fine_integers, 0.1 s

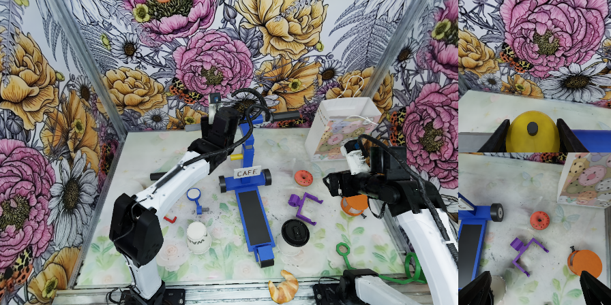R 275 -282 263, 66 12 -74, 18 -98 -1, 94. L 491 106 328, 95 18 -26, 18 -98 -2, 51. Camera -109 72 860, 64 -2 -77, -3 -100 0
27486,-28248,26328,-28586,-2543,-10964,9420,49100,10601,32804,-23871,-1993,-18354,5052

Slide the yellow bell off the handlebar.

27475,-28248,26309,-28586,-2540,-10950,9420,48826,13953,32608,-23427,-2400,-17880,3762
